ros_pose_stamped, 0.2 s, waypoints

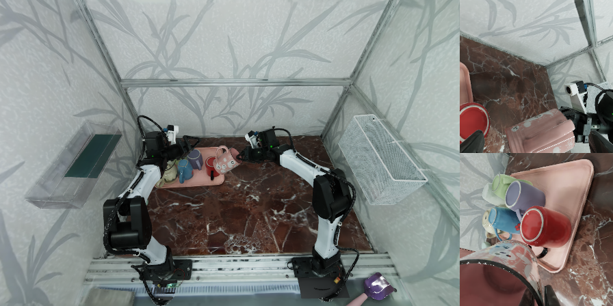R 440 -3 176, 30 76 -58, 30 -65 -70, 7. L 449 202 265, 63 -73 -25, -24 -49 84, 85. Camera -128 51 889, 64 -1 -77, -2 -100 0
right_pose: {position: {x: 0.4397, y: -0.0026, z: 0.1758}, orientation: {x: -0.885, y: -0.074, z: -0.205, w: 0.411}}
right_gripper: {position: 0.0071}
left_pose: {position: {x: 0.4491, y: 0.2020, z: 0.2647}, orientation: {x: 0.789, y: 0.072, z: 0.354, w: 0.498}}
left_gripper: {position: 0.0847}

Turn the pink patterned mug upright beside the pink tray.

right_pose: {position: {x: 0.4257, y: -0.0062, z: 0.1628}, orientation: {x: -0.920, y: -0.215, z: -0.204, w: 0.255}}
right_gripper: {position: 0.0000}
left_pose: {position: {x: 0.4404, y: 0.2266, z: 0.2023}, orientation: {x: 0.888, y: 0.004, z: 0.292, w: 0.356}}
left_gripper: {position: 0.0839}
